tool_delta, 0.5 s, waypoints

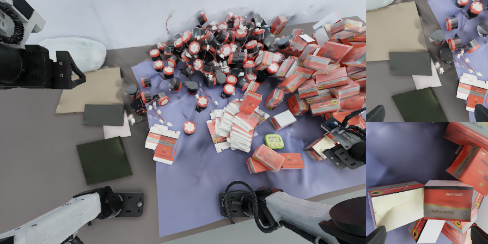R 535 456 127, 39 80 46, 68 -59 44, 89. L -277 244 220, 0 87 50, 100 0 0, 94. Camera 561, 0 91 41, 100 0 0

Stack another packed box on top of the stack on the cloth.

R502520499490501498499 L500500500
